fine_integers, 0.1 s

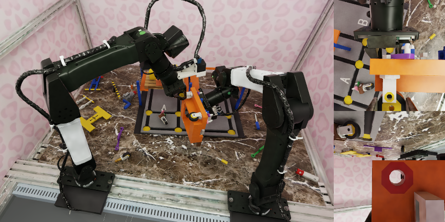R 264 -35 157, -30 82 -49, -93 -36 -3, 31. L 243 -7 268, 19 -45 -87, -93 -36 -1, 31. Camera -278 -32 746, 67 10 -74, 15 -99 0
26426,-3514,15653,-19057,12825,10924,3092,24304,-742,26758,23129,-15842,6109,3124

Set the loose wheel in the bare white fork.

26187,-3404,15612,-19141,12830,10965,0,24817,-1651,26534,23065,-15778,6191,0
